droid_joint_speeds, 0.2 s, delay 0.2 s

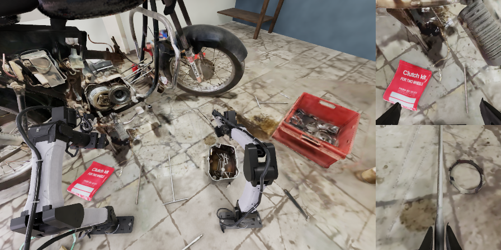R joints 2 106 75 -20 -8 -21, 486 -266 123, 64 17 -75, 40 -91 13, 14. L joints 12 78 99 -85 7 11, 278 351 306, 45 -2 -89, -1 -100 2, 92. Camera -117 -55 872, 65 -2 -76, -3 -100 0

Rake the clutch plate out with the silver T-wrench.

[0.33, 0.15, 0.17, -0.04, 0.23, 0.33, 1.00, 0.00, 0.00, 0.00, 0.00, 0.00, 0.00, 0.00]
